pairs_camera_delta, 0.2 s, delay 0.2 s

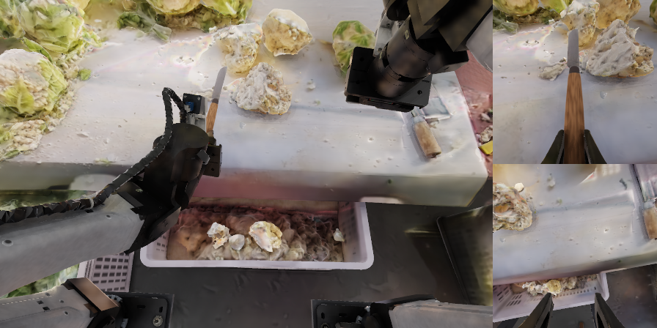R 188 -102 439, 7 12 99, 98 20 -9, 42. L -83 -58 559, 15 -56 82, 98 16 -7, 20. Camera 570, 0 -42 -91

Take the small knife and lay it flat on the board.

R: position x=+26 y=+8 z=-14 rotation rx=+2.6 ry=-0.2 rz=-2.2 grip=+1 | L: position x=-69 y=-36 z=+54 rotation rx=-1.5 ry=-2.4 rz=-5.9 grip=-12
